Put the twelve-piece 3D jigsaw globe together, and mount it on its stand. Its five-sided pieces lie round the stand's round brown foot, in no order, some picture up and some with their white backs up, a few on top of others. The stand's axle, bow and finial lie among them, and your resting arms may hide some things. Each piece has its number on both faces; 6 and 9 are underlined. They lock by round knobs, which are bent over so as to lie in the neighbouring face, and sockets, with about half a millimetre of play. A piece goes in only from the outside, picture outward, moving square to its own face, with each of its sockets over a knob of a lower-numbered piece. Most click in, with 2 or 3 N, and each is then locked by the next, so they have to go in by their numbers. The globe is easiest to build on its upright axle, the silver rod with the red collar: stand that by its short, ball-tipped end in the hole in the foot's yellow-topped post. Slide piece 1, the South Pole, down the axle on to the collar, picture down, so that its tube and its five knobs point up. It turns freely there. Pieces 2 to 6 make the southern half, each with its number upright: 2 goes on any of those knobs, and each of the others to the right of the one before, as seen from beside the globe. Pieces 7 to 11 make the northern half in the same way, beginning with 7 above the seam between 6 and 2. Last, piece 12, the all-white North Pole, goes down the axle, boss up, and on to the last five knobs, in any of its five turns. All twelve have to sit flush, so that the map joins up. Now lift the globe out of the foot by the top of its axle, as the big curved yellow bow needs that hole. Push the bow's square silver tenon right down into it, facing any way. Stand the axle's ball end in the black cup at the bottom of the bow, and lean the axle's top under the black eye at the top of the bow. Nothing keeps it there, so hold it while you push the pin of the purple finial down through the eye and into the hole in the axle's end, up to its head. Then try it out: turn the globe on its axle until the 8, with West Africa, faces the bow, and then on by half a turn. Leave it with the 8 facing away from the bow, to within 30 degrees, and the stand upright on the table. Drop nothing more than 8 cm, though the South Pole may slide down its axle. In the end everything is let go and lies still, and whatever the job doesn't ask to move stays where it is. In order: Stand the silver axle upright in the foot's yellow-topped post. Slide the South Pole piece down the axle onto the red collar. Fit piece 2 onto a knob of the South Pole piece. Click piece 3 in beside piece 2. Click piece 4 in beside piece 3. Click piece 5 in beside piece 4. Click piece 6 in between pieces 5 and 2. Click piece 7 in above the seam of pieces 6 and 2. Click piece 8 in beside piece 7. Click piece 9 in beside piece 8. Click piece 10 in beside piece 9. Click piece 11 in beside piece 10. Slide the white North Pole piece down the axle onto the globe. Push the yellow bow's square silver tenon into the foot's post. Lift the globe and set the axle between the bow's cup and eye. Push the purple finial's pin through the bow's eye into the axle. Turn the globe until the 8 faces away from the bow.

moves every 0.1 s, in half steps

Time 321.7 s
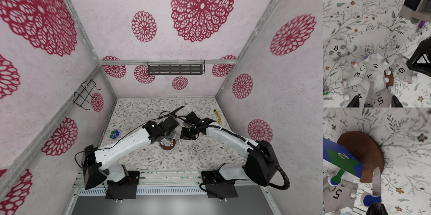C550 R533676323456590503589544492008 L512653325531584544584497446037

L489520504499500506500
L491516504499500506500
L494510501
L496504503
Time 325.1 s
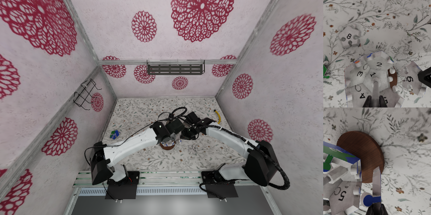C550 R533676323456590503589544492008 L511655326515585550596499474010

L485530485490498514491
L485530485490498514491
R490506500502502500493 L485530485490498514491
R482512501504504501493 L485530485490498514491
R476514504507504503493 L485530485490500514491
R473512507507504503493 L485530485490500514491
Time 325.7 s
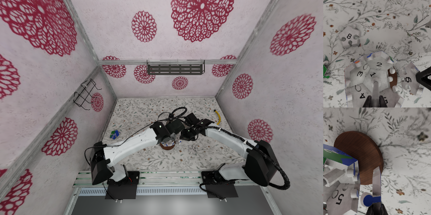C550 R532678323457590504589544490008 L511655326515585550597499474010

R476504511507502505493 L485530485490500514491
R480502512507502503493 L485530485490500514491
R483504509505502503493 L485530485490500514491
R481502506 L483530485490500514491
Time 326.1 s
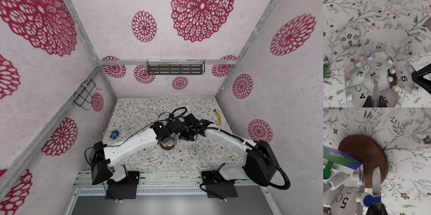C550 R530678323455589506589545489008 L511655326514585550597499474010

R478500504 L485530485490500514491
R476498504 L483530485490500514491
R477496506 L483530485490500514491
R479496510 L483530485490500514491
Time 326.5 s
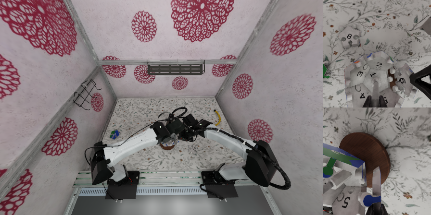C550 R529678323455589506589545489008 L511655326514585550597499474010

R482496512 L483530485490500514491
R482496514 L483530485490500514491
R482496514 L485530485490500514491
R482496514 L483530485490500514491
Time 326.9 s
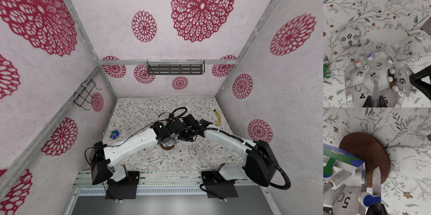C550 R529678322456589506589545488008 L511655326514585550597499474010

R482496514 L483530485490500514491
R486496511 L483530485490500514491
R491498508 L483530485490500514491
R497498505 L483530485490500514491
